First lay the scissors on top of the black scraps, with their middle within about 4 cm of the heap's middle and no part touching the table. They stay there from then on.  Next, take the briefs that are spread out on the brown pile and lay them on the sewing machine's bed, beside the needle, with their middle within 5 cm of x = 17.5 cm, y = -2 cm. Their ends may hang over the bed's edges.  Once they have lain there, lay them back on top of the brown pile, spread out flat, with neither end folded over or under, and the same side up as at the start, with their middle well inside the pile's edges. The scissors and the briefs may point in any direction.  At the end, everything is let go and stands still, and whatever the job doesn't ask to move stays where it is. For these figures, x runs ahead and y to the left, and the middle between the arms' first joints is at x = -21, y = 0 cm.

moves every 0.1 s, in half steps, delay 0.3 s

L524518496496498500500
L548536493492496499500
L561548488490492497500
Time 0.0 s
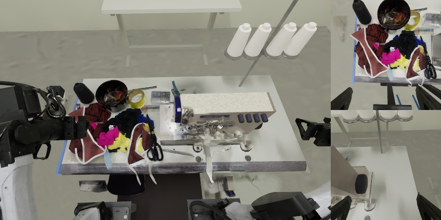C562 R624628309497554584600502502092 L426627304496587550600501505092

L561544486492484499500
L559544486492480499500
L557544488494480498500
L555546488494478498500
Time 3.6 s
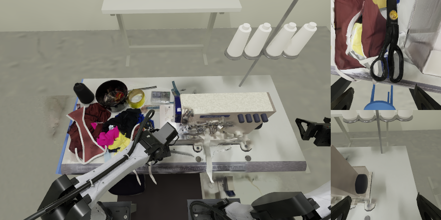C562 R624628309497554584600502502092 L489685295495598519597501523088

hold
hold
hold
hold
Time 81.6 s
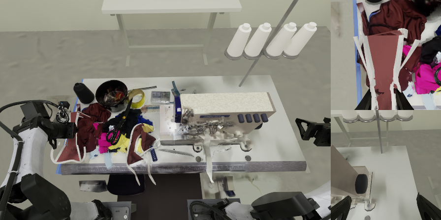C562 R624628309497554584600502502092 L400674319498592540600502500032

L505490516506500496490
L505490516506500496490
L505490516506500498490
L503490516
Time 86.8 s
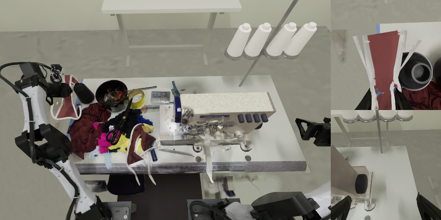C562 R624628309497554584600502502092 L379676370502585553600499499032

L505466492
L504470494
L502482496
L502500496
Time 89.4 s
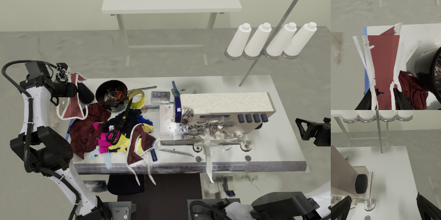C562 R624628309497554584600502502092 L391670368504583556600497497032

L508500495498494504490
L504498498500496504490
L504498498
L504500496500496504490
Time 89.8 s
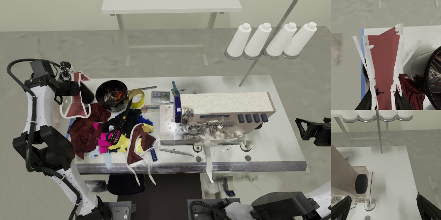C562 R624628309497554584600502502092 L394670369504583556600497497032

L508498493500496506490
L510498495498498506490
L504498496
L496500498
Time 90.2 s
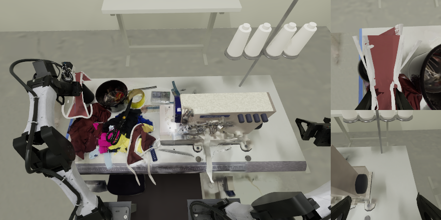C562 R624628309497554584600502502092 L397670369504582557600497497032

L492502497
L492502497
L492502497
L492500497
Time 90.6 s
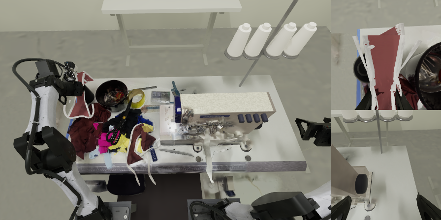C562 R624628309497554584600502502092 L398669369504582557600498497032

L494500496
L496500498
L496500498
hold
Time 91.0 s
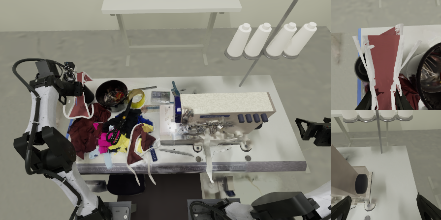C562 R624628309497554584600502502092 L398670369502583556600499498032

hold
hold
R472494494500496500494 L502482500
R441488488502490500494 L504466500502498500490
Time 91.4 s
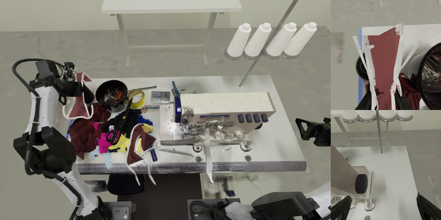C562 R624628309497554584600502502092 L397670368501583556600500498032

R417480481502486500500 L506450500
R431476486504486496500 L504450504
R427476491506484494494 L508444501
R421484489504482498494 L512448493
R405484486504480500500 L513444489
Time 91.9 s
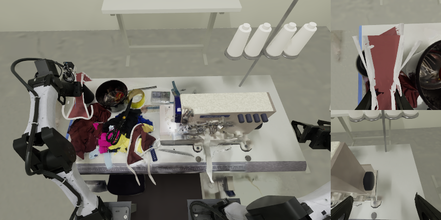C562 R616626306494555584600503504087 L398667367501584555600499499032

R427482491506482496500 L510452493
R427480489506482496494 L513458479504502502490
R421486487504482498494 L519468461500504500490
R407484486504480498500 L526476442498506500490
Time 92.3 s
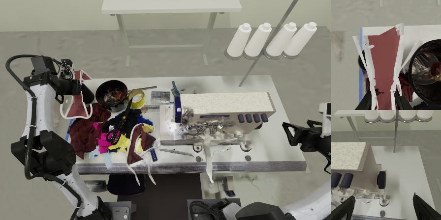C562 R606624304489554583599504510081 L399662365501584555600499499032

R427484489506484498500 L521488455496506500490
R427486491506482498495 L523496454496508500490
R421492491504480500495 L527502448494510498490
R409492488504478502500 L530500440494512500490
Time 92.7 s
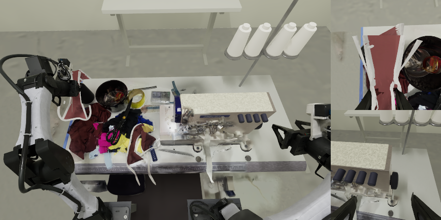C562 R594621302484553583598503517076 L402655359501583556600500499032

R431492490504482500500 L523494458498510500490
R429494493504482500495 L527492458498512500490
R422500495502478502495 L533500450496512498490
R407500492502476502500 L538502441496514498490
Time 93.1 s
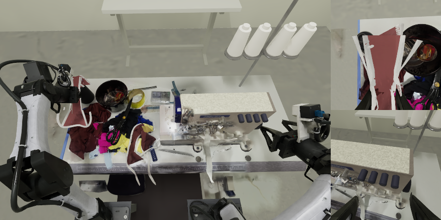C562 R582619300477552582597502526071 L405654350501584554600500498032

R431498490502484502500 L531500458496512498490
R431502492500484504495 L535498460496512498490
R426508497498482506495 L541504453496514496490
R414510496498478506500 L548506441494514496490
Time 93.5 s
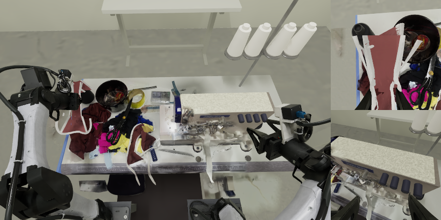C562 R570618299468551580593500537067 L409652341502584554600501495032

R439508494496488504500 L537502459496512496490
R439510494494488504500 L540500461496512496490
R434514496494486504500 L541508455494514496490
R420516495494482504500 L548508443492514497490
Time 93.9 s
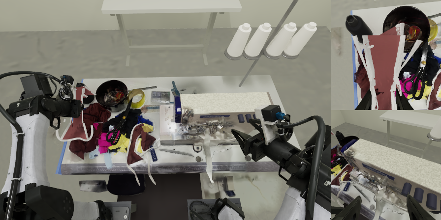C562 R556617298457548576587499550063 L415649332503584554600501492032

R444514496492490505500 L537504459496512498490
R446514496490492505491 L537502459496512498490
R438516500492490505491 L539508453494512496490
R424518497492486505500 L544508445492514497490
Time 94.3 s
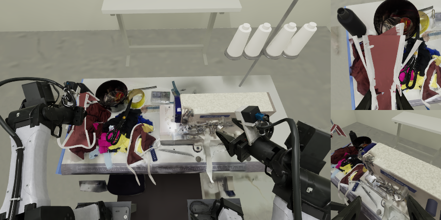C562 R543617298447547571580498561063 L420648324505585553599501488032

R448516495492494503500 L534504462494512498490
R450518499490494503500 L534504462494512498490
R440518502494492500500 L537510453492512499490
R426518501494486500500 L544508443492512499490
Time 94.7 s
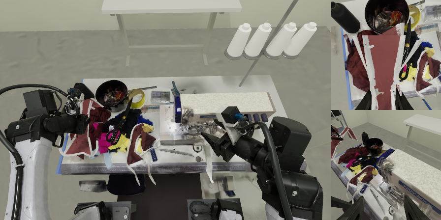C562 R531618297439547564572500570054 L426647316507585552599501485032

R452518501492494501500 L531504460494510498490
R452522509492496501492 L515508481494506498490
R441524514494492498492 L506516498492504499490
R427528513494488498500 L504520500490504499490
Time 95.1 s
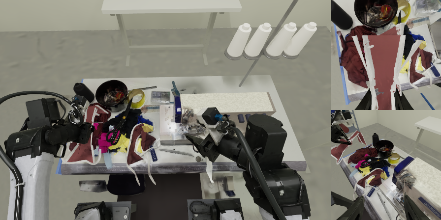C562 R521618296432546558564499576054 L431646309509585551598501481032

R427536519494488498500 L504518500492504499490
R427540523494490498500 L502518500492504499490
R435538522494490496500 L502518502492504499490
R436542526494490496495 L502514502494502498490
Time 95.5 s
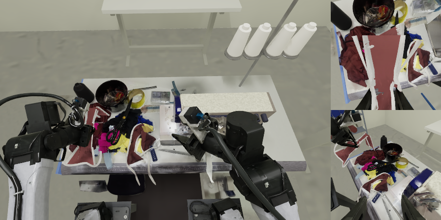C562 R508620297426545550555500583047 L432645307510585551598501480032

R434544530496490498495 L502506502
R438544528496490498500
R440550530494490496500
R436550532496490498500
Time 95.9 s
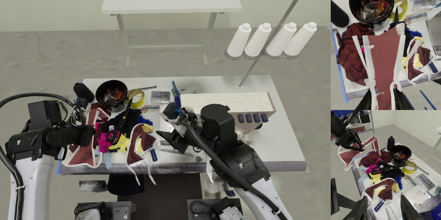C562 R496623302421544543547500588043 L432647307510587548598500479032

R440548530496490498500
R438550528496488498500
R436548528496486498500
R436544526498486498500
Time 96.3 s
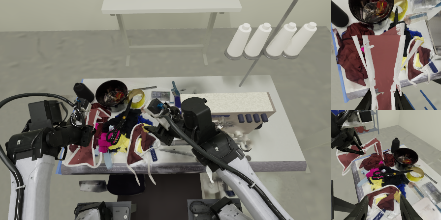C562 R487629307419544538542500591042 L432647307510587548598500479032

R434534526500484500495
R432518529504484504495
R434510526506482504500
R451504515506486502500
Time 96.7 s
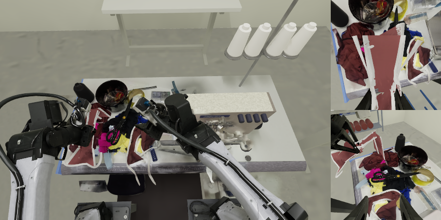C562 R476640313417547531536504593040 L432647307510587548598500479032

R457500513506488504500
R459494513508488503500
R459496515506488504500
R465500510506490502500
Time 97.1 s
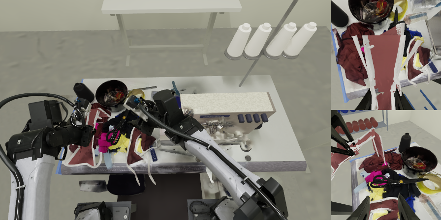C562 R469644317415547526531504595038 L432647307511587548598500479032

R468496508506490504500
R470492508508492503500
R472492508508492503500
R472494506506492502500
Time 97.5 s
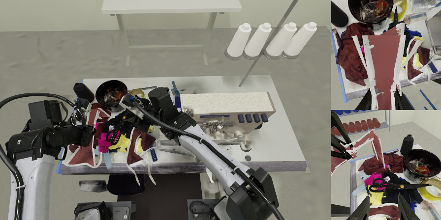C562 R465645319414546523528505596038 L432647307511587548598500479032

R472496508506492502500
R474494506506492502500
R480494503506494502500
R484490501506494502500
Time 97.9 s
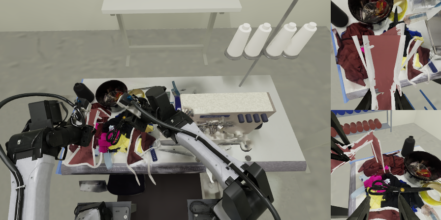C562 R462646320414546521526504596038 L432647307511587548598500479032

R486488499506496502500
R486488499506496502500
R486490501506496502500
R490492501506496502500
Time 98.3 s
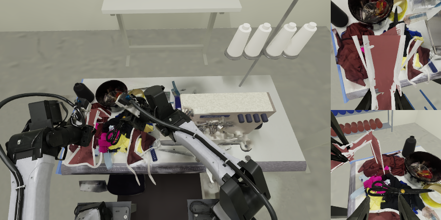C562 R461647321413546520525504597038 L432647307511587548598500479032

R494496502
hold
hold
hold
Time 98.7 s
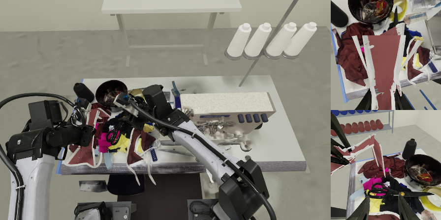C562 R460646321413545520524502597038 L432647307511587548598500479032

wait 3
R484510505
R469518512
R457530517
R457534519496504498500
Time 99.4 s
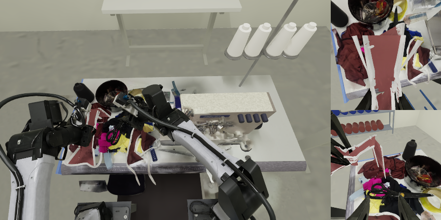C562 R459645321412544520523501597038 L432647307511587548598500479032

R475522516496506498500
R479518517496508498500
R479512519498508498500
R477516520498508498500
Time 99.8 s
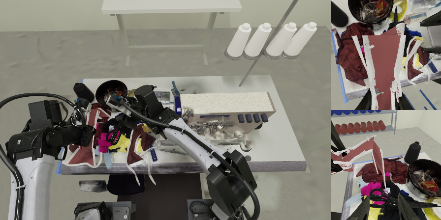C562 R452650322412544517520500598038 L432647307511587548598500479032

R487518515496508498500
R491516515496508498500
R491510515496508498500
R489510515496508498500
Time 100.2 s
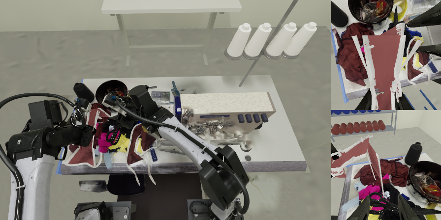C562 R447652324412544518520500598038 L432647307511587548598500479032

R489512513496508498500
R489514513496508498500
R489514513496506498500
R493510512496506500500
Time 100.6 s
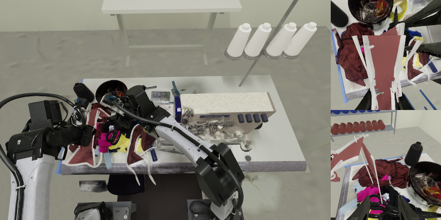C562 R445653325412544518520500598038 L432647307511587548598500479032

R499508510496508500500
R503506508496508498500
R504506506496506498500
R504506506496506498500
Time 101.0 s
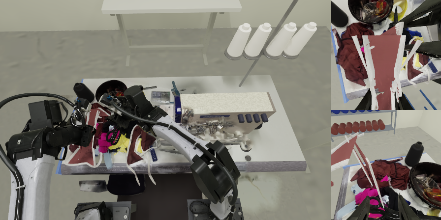C562 R443654326412544518520500598038 L432647307511587548598500479032

R504506506496506498500
R504506506496506498500
R502506504
R502506502
